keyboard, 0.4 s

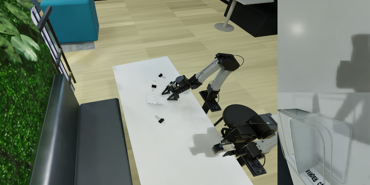R 204 926 790, -78 62 -2, 62 78 -2, 80. L 413 775 292, -29 95 -9, -28 0 96, 26. Camera 979, -1 74 67, 100 1 0

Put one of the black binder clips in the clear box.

R> a25 r41 w30 k1 e3 l22 x10 L> x1
